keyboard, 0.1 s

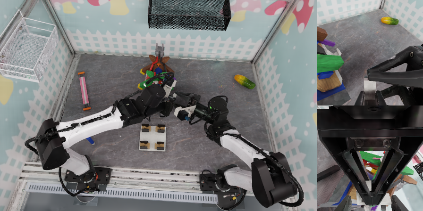R 85 709 434, -84 7 55, 25 -84 48, 49. L 65 699 429, 61 53 59, 75 -14 -65, 13. Camera 944, 1 87 49, 100 -1 0

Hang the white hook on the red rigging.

R> d11 f1 s4 z2 L> x13
